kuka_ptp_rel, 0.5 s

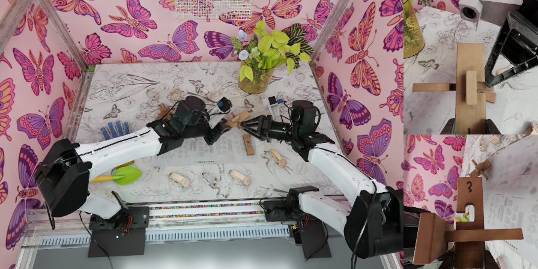R joints 6 59 29 -3 -55 43, 253 -140 179, 38 87 -31, 15 -39 -91, 27. L joints -52 86 56 0 13 6, 250 -72 196, 34 -81 -48, -92 -40 2, 27. Camera -130 30 825, 48 -3 -88, -4 -100 1

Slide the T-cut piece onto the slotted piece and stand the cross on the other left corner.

R: PTP_REL {A1 -0.20, A2 0.11, A3 0.05, A4 -0.09, A5 -0.20, A6 -0.21}
R: GRIP(15.3)
L: PTP_REL {A1 0.18, A2 0.97, A3 -0.24, A4 1.06, A5 0.64, A6 -0.32}
L: GRIP(14.7)
